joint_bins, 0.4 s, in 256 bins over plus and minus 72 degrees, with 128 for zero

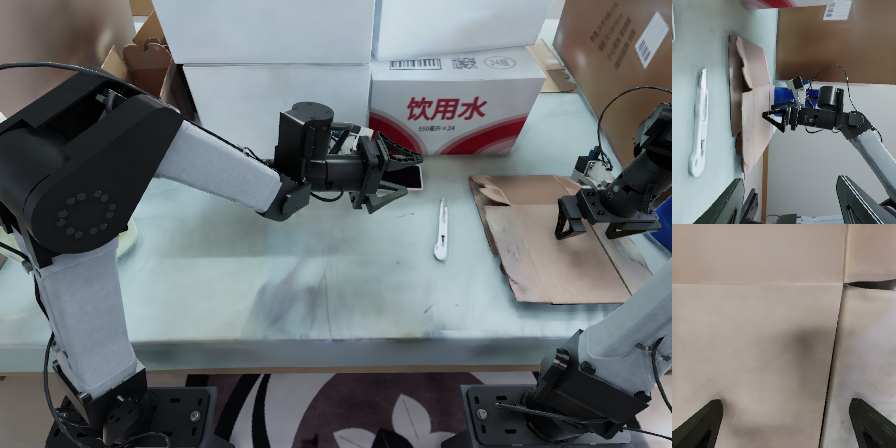R joints -32 105 68 -50 -2 -32, 287 -450 41, 6 0 -100, 1 -100 0, 92. L joints -38 112 57 40 41 -81, 327 -116 152, 17 -97 -20, 6 -19 98, 68. Camera -89 3 558, 61 0 -79, -1 -100 0

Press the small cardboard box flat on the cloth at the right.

128 130 123 136 128 128 255 137 108 126 92 133 146 188
